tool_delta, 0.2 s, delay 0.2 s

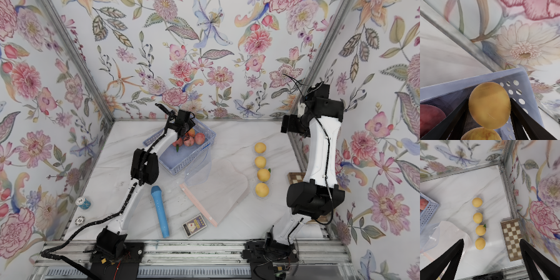R 344 563 513, 10 88 46, 98 0 -22, 92. L -137 834 805, 6 64 77, 73 -55 40, 65. Camera 880, 0 77 64, 100 0 0

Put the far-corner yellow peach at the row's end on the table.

R500500500500500500501 L498497501501500500497
